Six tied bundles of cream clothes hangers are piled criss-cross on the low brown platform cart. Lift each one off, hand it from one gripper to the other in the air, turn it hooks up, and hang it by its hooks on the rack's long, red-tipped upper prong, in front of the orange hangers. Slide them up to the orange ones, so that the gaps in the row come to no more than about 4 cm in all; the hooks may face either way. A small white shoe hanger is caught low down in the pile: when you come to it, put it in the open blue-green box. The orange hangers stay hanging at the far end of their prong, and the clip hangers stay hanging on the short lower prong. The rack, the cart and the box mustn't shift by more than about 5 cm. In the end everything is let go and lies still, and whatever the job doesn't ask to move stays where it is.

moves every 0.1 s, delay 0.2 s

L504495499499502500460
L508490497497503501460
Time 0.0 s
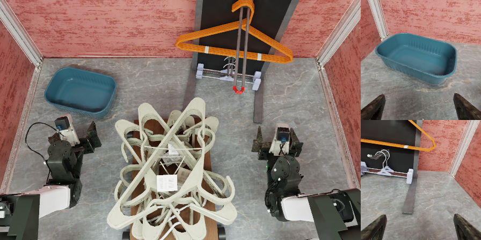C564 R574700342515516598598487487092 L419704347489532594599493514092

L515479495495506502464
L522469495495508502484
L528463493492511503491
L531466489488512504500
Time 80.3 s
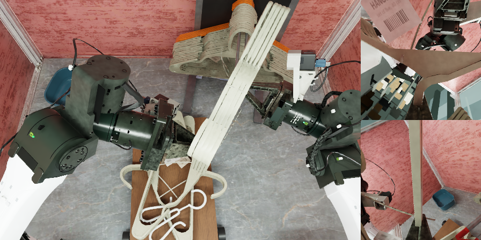C564 R529619328413494548538554575003 L511607291596525486529416546026

R502505503496501501497 L500512501493499505500
R502505502497501501497 L502517503491499507500
R502505502497501501497 L502517503491499507500
R502505502497501501497 L499516503491499507500
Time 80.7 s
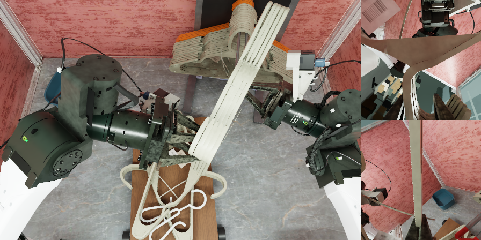C564 R529619329413495548538554575004 L510605290596523486527413542039

R502505502497501501497 L496515504491499507500
R502505502497501501497 L488513504490499507500
R502505502497501500497 L481511504490499507500
R504507497496502502497 L472510506489499508500
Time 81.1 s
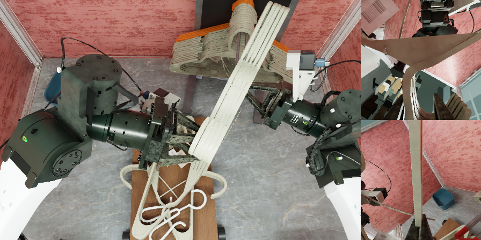C564 R529619329413495548538555575004 L510604290596523486526412541039

R507508492496504504497 L467511506488499508500
R510513487495506508497 L470519504488499510500
R512509482497508511497 L476531503487500512500
R513508480499510513497 L484544502488499514500
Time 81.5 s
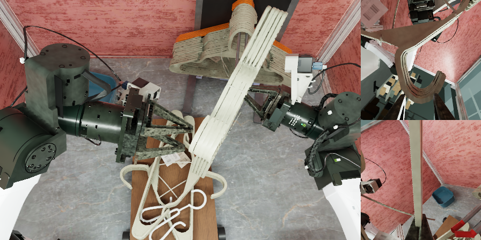C564 R530625328414497551539561569004 L499598292597521490523409536039

R513508481500511515497 L486548502491498515500
R513513485500513517497 L488554500494497517500
R512517490499514519497 L487555498497496518500
R510520495498515520497 L486560497500496521500
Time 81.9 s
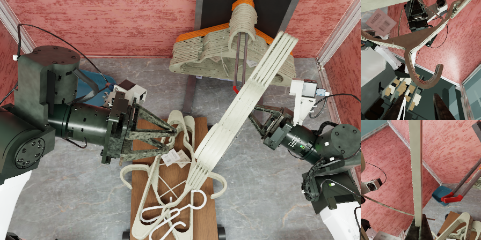C564 R534634322421491560539569561004 L495606292596527490529410533039

R510520498498517520497 L487564497501496522500
R510518502498519520497 L488568498502497525500
R510516504499520521497 L488571497502498526500
R511503504502516517497 L490556498499498522500
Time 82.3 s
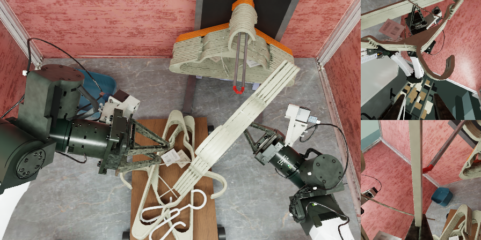C564 R534649321431488571535580548004 L492618290592540495540411524039

R512502507502517517497 L488557498499498524500
R511503508501518517497 L486559498501498525500
R509501505502516515497 L487555496498498523500
R507506505500516515497 L484558497498499525500
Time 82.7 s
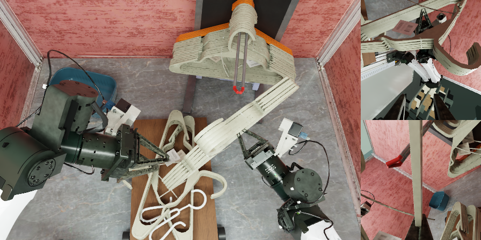C564 R534658323444486582532587537004 L491630290585553499552416513039

R508505508499519517497 L483559499500500527500
R508498506501516516497 L484554497498499525500
R508501508499517516497 L482557497498500527500
R508500511499519517497 L480559499499501529500
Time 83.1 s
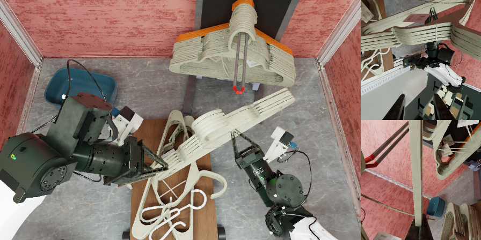C564 R532668325456491590530592524004 L490641290576565502565424505039

R508496509501516516497 L480552498497500526500
R503497512500516516497 L479555500498501528500
R502491516500519517497 L478560502498501531500
R501484514502515516497 L480555500496500528500
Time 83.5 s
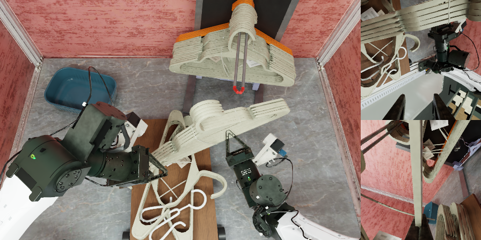C564 R532676328471496596527596512004 L488650292566575506575434496039

R497484517502516516497 L479558504495501530500
R497485521501518517497 L477559508497502531500
R496486518501514514497 L479551504496501528500
R494487518500513514497 L479554506495502529500
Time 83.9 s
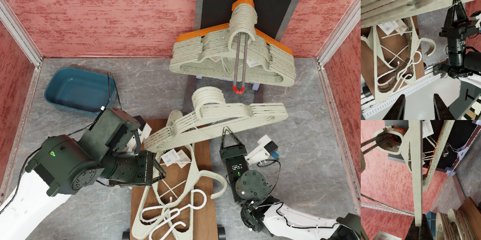C564 R530678335489499599518598502004 L486662295550586508586451488039

R495489519498514513497 L478554510497503530500
R494492517498512510497 L479548507496502527500
R491493516497510509497 L478550510495502528500
R493494514497510509497 L478547512495502528500
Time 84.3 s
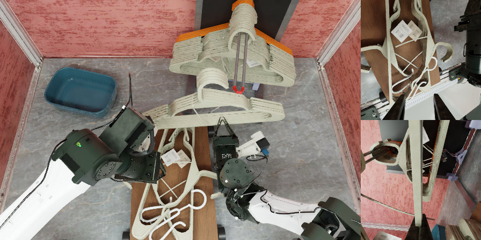C564 R527676341501501600509600499004 L486671299538592509592464483039

R493493512498508508497 L479543510495501526500
R492491510498507507497 L479539510494501525500
R494492507498506506497 L479532508495501522500
R493491507498505505497 L479529507495500521500
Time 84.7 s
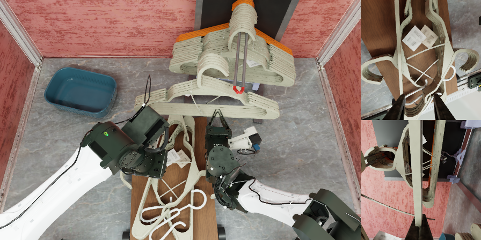C564 R526675345509504599502600496004 L485681305525596509595477478039

R494492506499504504497 L479527505494500520500
R496495503499503503497 L479521500494499518500
R496494502499502503497 L479519499494498517500
R496493501 L479518498493497516500
